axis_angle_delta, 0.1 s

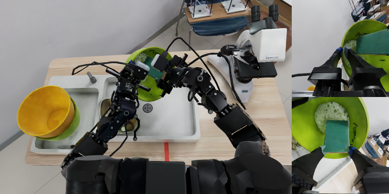R 388 17 253, 57 50 -65, 80 -52 29, 55. L 399 120 308, 98 -6 -18, -16 -78 -61, 5. Camera -4 10 864, 43 9 -90, 2 -100 -9

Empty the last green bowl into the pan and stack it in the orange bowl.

right position: 0.4 1.3 -3.6; rotation: -0.11 0.99 -0.02 1.2; gripper: 1.3
left position: 0.0 0.1 0.3; rotation: -0.01 -0.96 0.27 0.5; gripper: 0.0
